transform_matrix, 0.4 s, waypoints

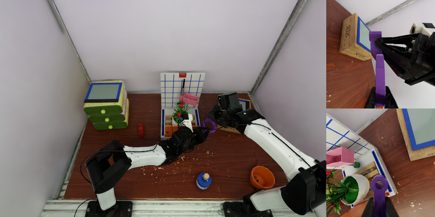R 376 -181 224, 64 10 -76, -39 -82 -43, 14. L 295 -135 218, 58 -79 -19, -22 -38 90, 10. Camera -117 54 883, 63 2 -78, 1 -100 -1
right matrix: 0.666 -0.387 0.638 0.376 -0.569 -0.816 0.098 -0.181 0.483 -0.429 -0.764 0.224; gripper: 0.014
left matrix: 0.781 -0.220 0.585 0.295 0.486 -0.376 -0.789 -0.135 0.393 0.900 -0.187 0.218; gripper: 0.010

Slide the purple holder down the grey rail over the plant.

right matrix: 0.665 -0.388 0.638 0.376 -0.569 -0.816 0.097 -0.181 0.483 -0.428 -0.764 0.224; gripper: 0.038
left matrix: 0.777 -0.216 0.592 0.295 0.493 -0.378 -0.784 -0.136 0.393 0.900 -0.187 0.217; gripper: 0.000
